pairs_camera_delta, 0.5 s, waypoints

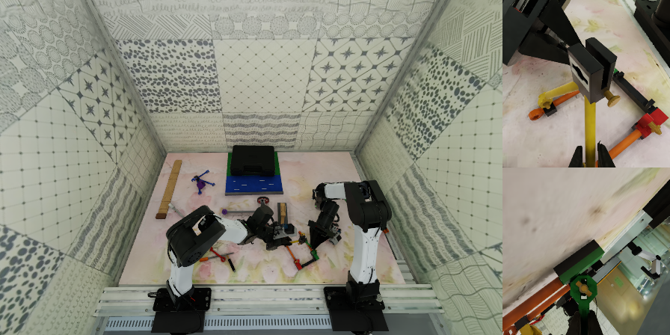R 253 320 811, -45 89 -7, 38 12 -92, 6. L 155 307 818, 86 42 30, -13 73 -67, 12. Camera 877, -1 -64 -77

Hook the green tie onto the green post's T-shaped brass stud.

R: position x=-2 y=+0 z=-1 rotation rx=-0.6 ry=+0.6 rz=+0.6 grip=-6 | L: position x=-2 y=+1 z=-1 rotation rx=+0.0 ry=+0.4 rz=+0.3 grip=+18
